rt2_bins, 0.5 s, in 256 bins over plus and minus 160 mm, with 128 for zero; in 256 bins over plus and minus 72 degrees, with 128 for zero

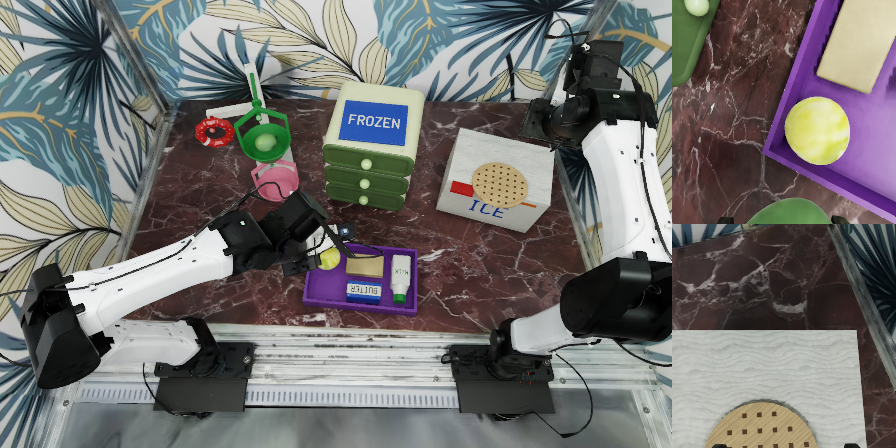R 388 -369 287, 60 -19 -77, -30 -95 -1, 50. L 205 84 147, 43 -25 -87, -89 -25 -37, 41. Camera -127 11 844, 48 3 -88, 1 -100 -2

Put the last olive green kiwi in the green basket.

0 128 128 128 128 128 128 111 148 149 154 103 116 167 145
